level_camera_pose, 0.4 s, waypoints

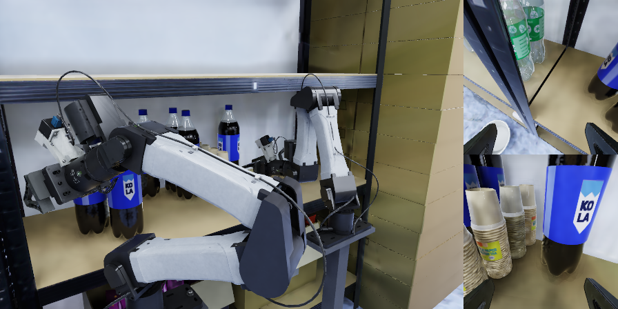R 64 342 1121, -85 8 52, 52 -5 85, 91. L -331 220 554, -80 47 38, 43 1 90, 92. Camera 437, 0 26 97, 100 0 0
R516585530415508552552495585091 L417555388420547538543501590092

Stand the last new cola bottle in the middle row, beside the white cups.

R520590547406503533533501594092
